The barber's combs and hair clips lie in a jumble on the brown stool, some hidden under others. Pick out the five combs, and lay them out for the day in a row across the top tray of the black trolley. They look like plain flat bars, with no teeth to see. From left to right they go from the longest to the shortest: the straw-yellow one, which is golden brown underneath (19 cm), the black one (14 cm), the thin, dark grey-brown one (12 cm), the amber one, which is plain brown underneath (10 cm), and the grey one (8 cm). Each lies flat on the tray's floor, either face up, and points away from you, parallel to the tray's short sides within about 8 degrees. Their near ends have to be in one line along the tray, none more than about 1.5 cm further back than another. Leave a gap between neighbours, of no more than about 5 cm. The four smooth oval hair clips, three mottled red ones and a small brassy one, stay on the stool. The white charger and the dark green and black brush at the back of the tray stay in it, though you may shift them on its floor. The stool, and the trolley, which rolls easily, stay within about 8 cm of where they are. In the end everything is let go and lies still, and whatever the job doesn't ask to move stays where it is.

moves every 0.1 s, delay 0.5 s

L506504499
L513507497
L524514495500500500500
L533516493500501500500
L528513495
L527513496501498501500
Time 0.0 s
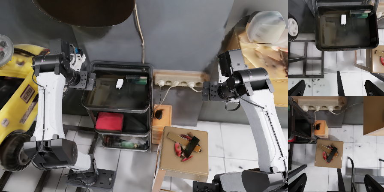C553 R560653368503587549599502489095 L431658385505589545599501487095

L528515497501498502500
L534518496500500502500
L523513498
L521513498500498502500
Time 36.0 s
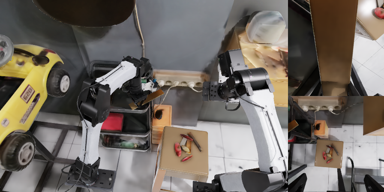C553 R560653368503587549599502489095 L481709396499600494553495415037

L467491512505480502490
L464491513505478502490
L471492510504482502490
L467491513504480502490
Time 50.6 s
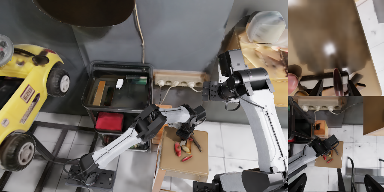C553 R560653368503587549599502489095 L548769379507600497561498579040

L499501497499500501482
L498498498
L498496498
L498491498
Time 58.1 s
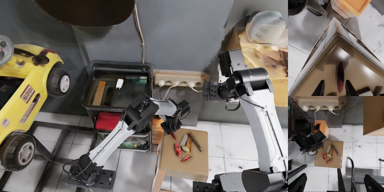C553 R560653368503587549599502489095 L528765385501600499588499547034

L538490484503499494500
L527497487502499496500
L521503487
L517505489500498499500
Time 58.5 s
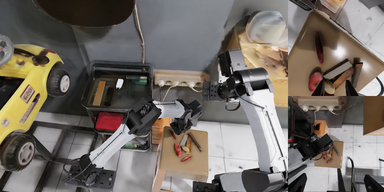C553 R560653368503587549599502489095 L542756379508600503590491543034

L518503491501499498500
L517501490
L515500490
L514500492
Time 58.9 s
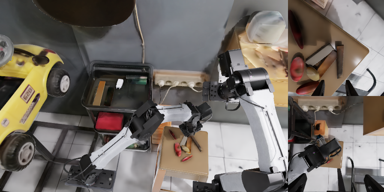C553 R560653368503587549599502489095 L553752375515599507590484541034

L510501491
L509502491
L510502491
L509502491
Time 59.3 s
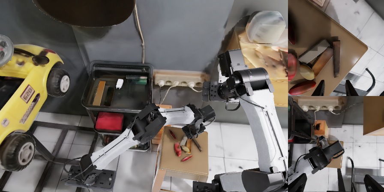C553 R560653368503587549599502489095 L557753374516598508589482541034

L506502491
L503502492
L503501494
L503501495
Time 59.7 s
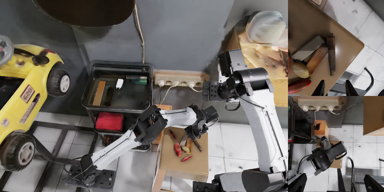C553 R560653368503587549599502489095 L560753373517598508589481541034

L503501495
L503501495
L503501495
L502501496
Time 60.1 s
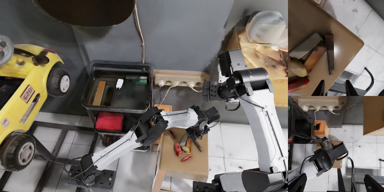C553 R560653368503587549599502489095 L561753372517598508589481541034

L501501498
hold
hold
hold
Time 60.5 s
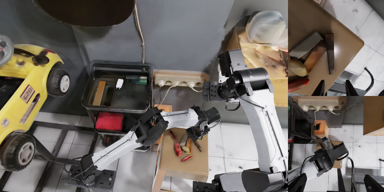C553 R560653368503587549599502489095 L562753371517598508589482542034

hold
hold
L498505501
L496510501
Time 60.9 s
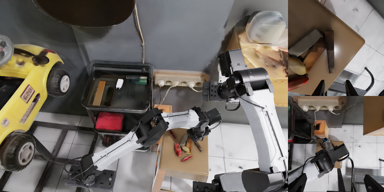C553 R561653368503587549599502489095 L562753370516598508589482542034

L494523502
L493534502499500502500
L498537504
L502538504
L505529504
L509518505501500497500
L510508506501500496500
L507509505
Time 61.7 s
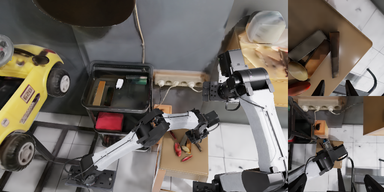C553 R561653368503587549599502489095 L560760369514599507589484542034

L502507503
L502503503
L502501503
L502501502
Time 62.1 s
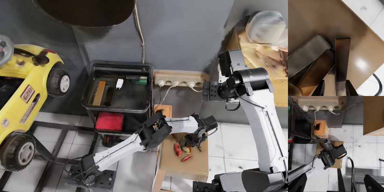C553 R561653368503587549599502489095 L561769370513599506590486542034

L501501503
L502501503
L501501502
L501501502
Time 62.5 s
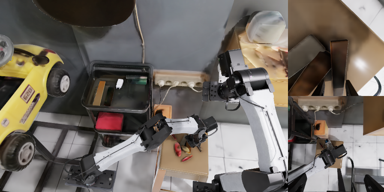C553 R561653368503587549599502489095 L562771370514599506589485542034

L500501501500501499466
L500501501500501500466
L499501500500501500485
L498501498499501501489
L498500498500500501489
L498501498500500501489
L498497498
L498494498
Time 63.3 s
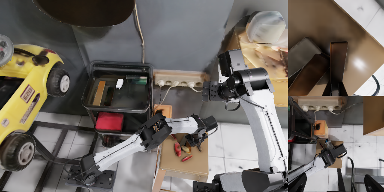C553 R561653368503587549599502489095 L562771371515599507589483542012

L498486498
L499478499
L498465499
L497453499
L496436500
L498422503501500497490
L497418504502500496490
L495421505501500496490
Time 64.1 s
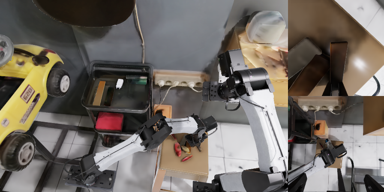C553 R561653368503587549599502489095 L562771371515599507589484542012

L494438503
L493454501
L493470499
L495478498
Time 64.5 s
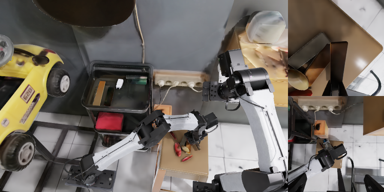C553 R561653368503587549599502489095 L559760370512599506590486542012

L498479499
L500478500
L501477500
L502478501
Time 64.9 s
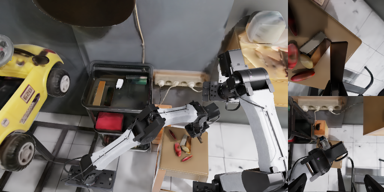C553 R561653368503587549599502489095 L558746372515599507589484542012

L503483501
L502492501
hold
L499504500
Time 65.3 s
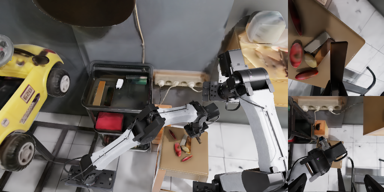C553 R561653368503587549599502489095 L557745371513599505590486542012

L500504500
L500504500
L500504500
L500503500
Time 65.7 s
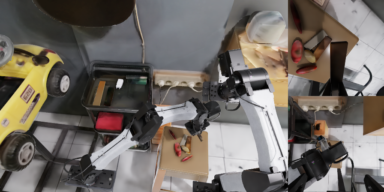C553 R561653368503587549599502489095 L558739371516599507589483541012

L500503500
L500503500
L500503500
L500503500
L500503500
L499503500
L499503500
L499503500
L499503500
L499503500
L499503500
L493498503
L486494505
L472481512500502500490
L465460520501504498490
L463439528503508493490
L463430532504511491490
L465439526503512492490
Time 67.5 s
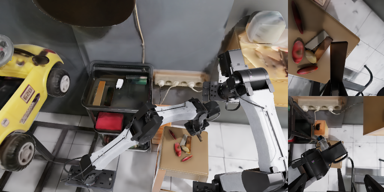C553 R561653368503587549599502489095 L556741371514599506590485542012

L468453520502513494490
L468466512500513496490
L476476504499511498490
L476475504499511498490
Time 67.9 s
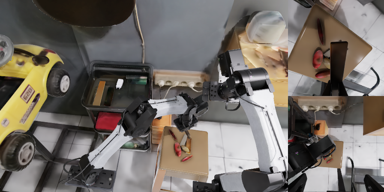C553 R561653368503587549599502489095 L541736376510599502591490541012

L474470508500511497490
L467467511500511497490
L473469510501508497490
L473470509501509497490
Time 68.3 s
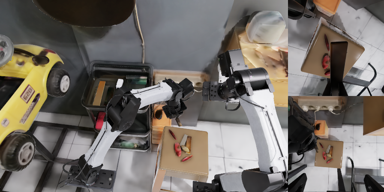C553 R561653368503587549599502489095 L530724385516599503593484533012

L471473508501510498490
L465473508500511498490
L473476505501509498490
L470476508501509498490
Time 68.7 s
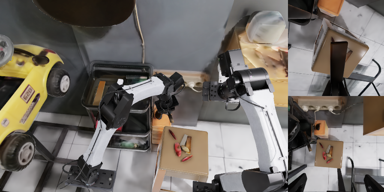C553 R561653368503587549599502489095 L520720389516599499595484527012

L469477508501510498490
L465476510500511498490
L473478507501509498490
L472478509501509497490
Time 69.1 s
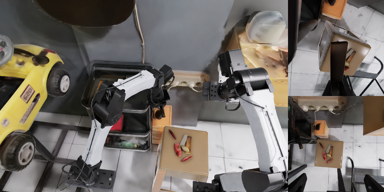C553 R561653368503587549599502489095 L511715394517598498596484521012

L472476510502511496490
L468475513502512496490
L476475511503510496490
L474477513504509496490
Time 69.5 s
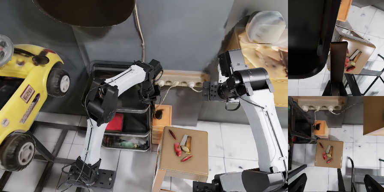C553 R561653368503587549599502489095 L499713398517598495598484515012

L472481512503510497490
L468482514502511497490
L476483512502510497490
L474490513501509497490
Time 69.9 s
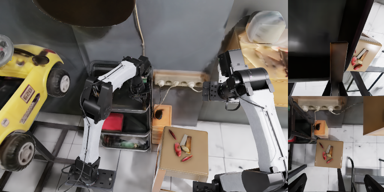C553 R561653368503587549599502489095 L488712402517598492598484510012

L472499511499509498490
L468503513498509498490
L476502510499507499490
L476508510500506499490
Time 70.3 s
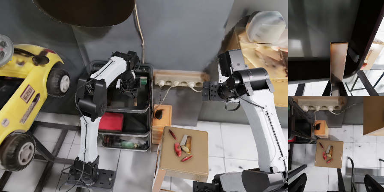C553 R561653368503587549599502489095 L478709407518598492598482503012

L478514510500505499490
L476520512500505499490
L481529511500504499490
L486531510501503499490
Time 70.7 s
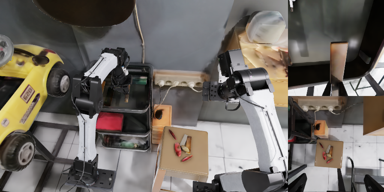C553 R561653368503587549599502489095 L467709412519598491598481498012

L494529507502503499490
L499521507502503499490
L502518507503502499490
L503516506503502499490
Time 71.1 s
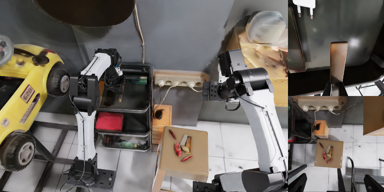C553 R561653368503587549599502489095 L458714415519598490598481496012

L504516503
L504514503
L504512503
L503509503
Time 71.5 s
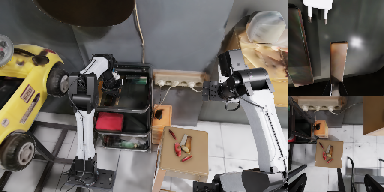C553 R561653368503587549599502489095 L454722416519598489598481495012

L503509502
L503510502
L503512501
L503510500
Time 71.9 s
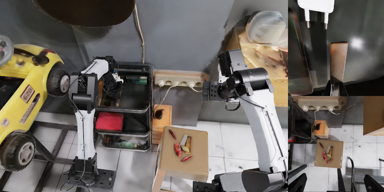C553 R561653368503587549599502489095 L454726416519598490598481494012

L503507500
L504504500
L504503500
L504503500
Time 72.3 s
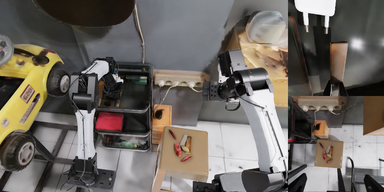C553 R561653368503587549599502489095 L455728417519598491598481494012

L503502500
L502502500
L502502500
L501501500
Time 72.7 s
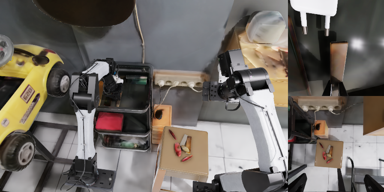C553 R561653368503587549599502489095 L455730417519598491598481494012

hold
hold
hold
L501499500499500500517
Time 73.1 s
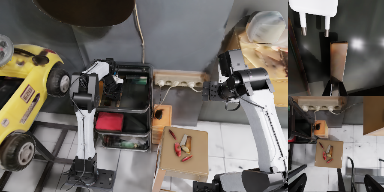C553 R561653368503587549599502489095 L455730417519598491598480494012

L501499500499500500517
L501499500500500500514
L501498500
L501497501
L501497501
L501489500
